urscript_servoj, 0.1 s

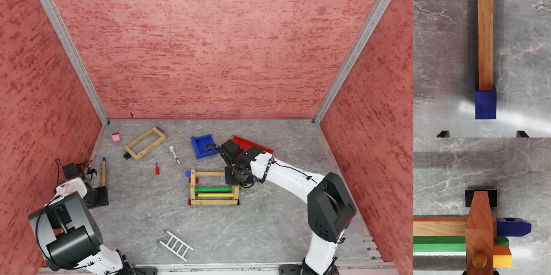R joints 39 106 82 -54 9 38, 321 -80 99, 26 0 -97, 1 -100 0, 16. L joints 33 91 50 -36 5 17, 262 460 41, 23 6 -97, 27 -96 0, 48. Camera -101 51 885, 63 -2 -77, -1 -100 1
servoj([0.6784, 1.8513, 1.4299, -0.9346, 0.1570, 0.6550]) # right
rq_move(212) # right
servoj([0.5767, 1.5844, 0.8717, -0.6230, 0.0830, 0.2952]) # left
rq_move(126) # left

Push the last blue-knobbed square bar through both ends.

rq_move(255) # right
servoj([0.5621, 1.6387, 0.8590, -0.5456, 0.0857, 0.2764]) # left
rq_move(123) # left
